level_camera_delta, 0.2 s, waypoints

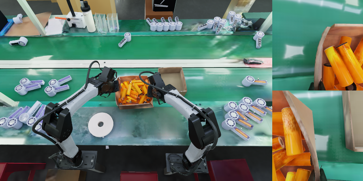R 91 832 500, -11 83 54, 99 13 -1, 4. L -144 817 521, 23 85 47, 96 -27 1, 5. Camera 946, -2 85 52, 100 2 0

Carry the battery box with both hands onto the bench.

R498471469509499507496 L513466467510498494495
